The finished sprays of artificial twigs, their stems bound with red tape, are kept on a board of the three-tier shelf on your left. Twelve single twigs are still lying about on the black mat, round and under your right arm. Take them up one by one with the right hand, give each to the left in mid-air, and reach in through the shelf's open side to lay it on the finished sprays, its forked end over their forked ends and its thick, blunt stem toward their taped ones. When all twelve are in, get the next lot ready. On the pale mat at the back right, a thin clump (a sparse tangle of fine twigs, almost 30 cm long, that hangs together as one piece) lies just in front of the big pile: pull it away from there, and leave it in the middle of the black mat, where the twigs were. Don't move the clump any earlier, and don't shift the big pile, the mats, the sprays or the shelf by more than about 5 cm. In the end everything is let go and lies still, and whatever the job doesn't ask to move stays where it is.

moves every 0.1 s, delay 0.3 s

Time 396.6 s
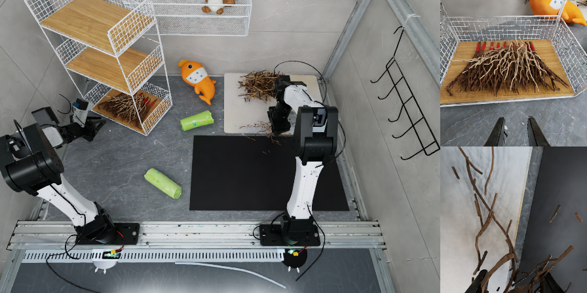C559 R555713388500600508512508401047 L387699395548545575584499446023

R486499441504501499490
R489506450503501499490
R493513459503502499490
R497521478502502498490
R499525490
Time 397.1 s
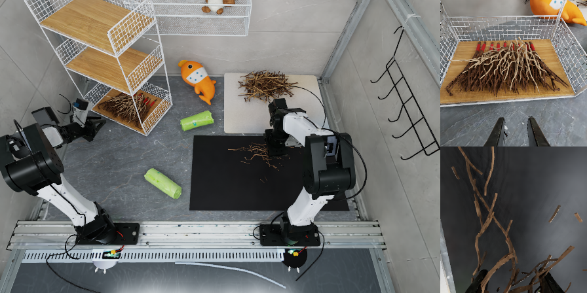C559 R549713362498599511513511401047 L387699395548545575584499446023

R500517501502501498490
R500510505502501498490
R500506504501500498524
R501506501500500498524
R501506499499500498521
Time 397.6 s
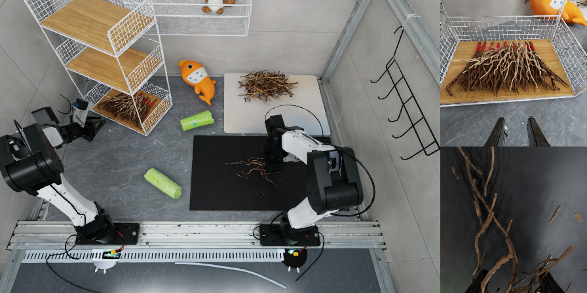C559 R548719358498599513511513401048 L387699395548545575584499446023

R502506497498500497500
R502505497498500498500
R502504497
R501502498
hold
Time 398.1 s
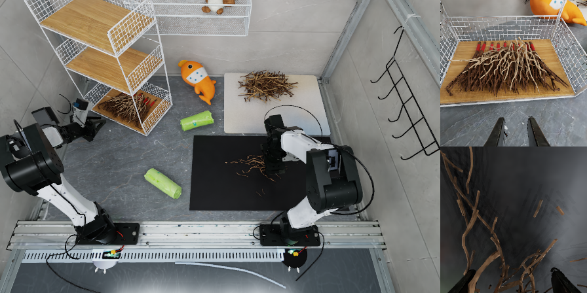C559 R548720358499599513511513401069 L387699395548545575584499446023

R500490500
R500480500
R500466501
R499453503
R499443502
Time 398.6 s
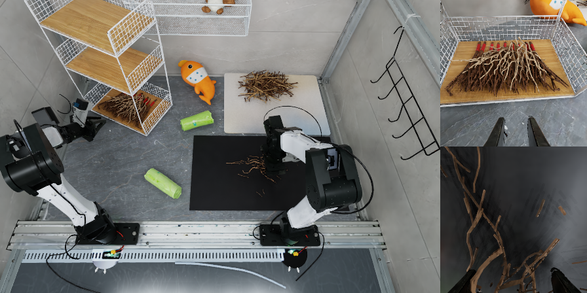C559 R548720357500599511511511401069 L387699395548545575584499446023

R500440498
R500500500500500500500
R500500500500500500500
R500508497
R499492505
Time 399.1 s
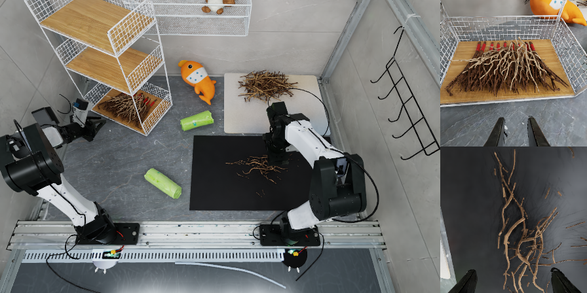C559 R548705361500599515511515402069 L387699395548545575584499446023

R498490508504500501500
R498491507504500501500
R498491507503500501500
R498481507503500501500
R498471506503500501500
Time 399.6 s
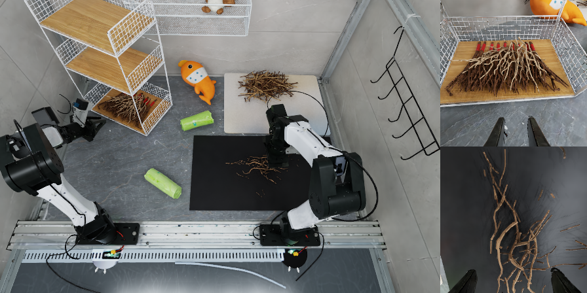C559 R548707359500599512511512401069 L387699395548545575584499446023

R499459502
R500451497
R501454493
R501461490497500500500
R502479487495500499500
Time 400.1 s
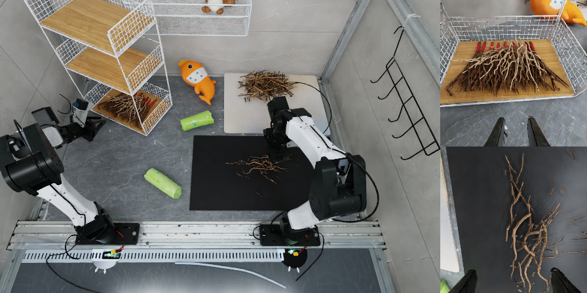C559 R547694364499598518511518402069 L387699395548545575584499446023

R502491487495500499500
R501498489496500500500
R501499492
R500498495
R500498496
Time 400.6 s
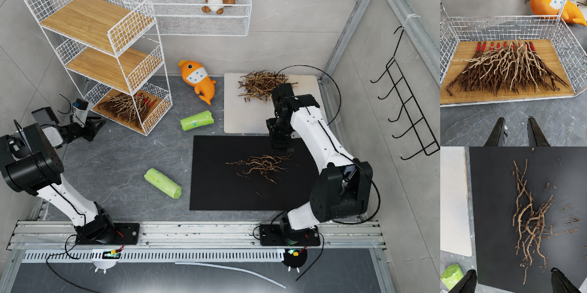C559 R548687362500599516511516402069 L387699395548545575584499446023

R500498497
R500498498
hold
hold
hold
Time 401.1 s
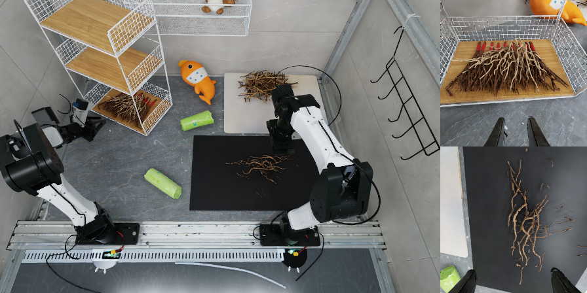C559 R548686361500599515511515402069 L387699395548545575584499446023

hold
hold
hold
hold
hold
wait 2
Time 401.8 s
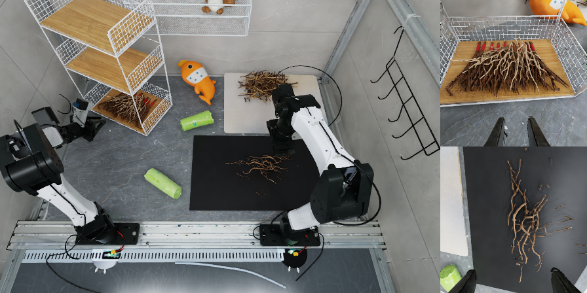C559 R548686361499599515511515402069 L387699395548545575584499446023

hold
hold
hold
hold
hold
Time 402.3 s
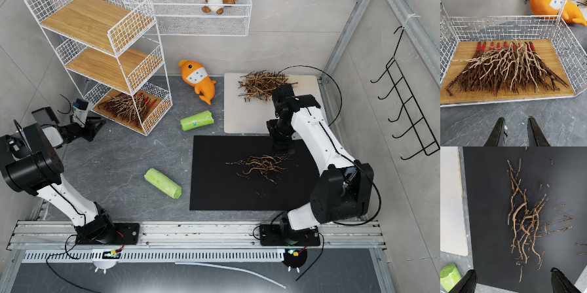C559 R547686361499599515511515402069 L387699395548545575584499446023

done
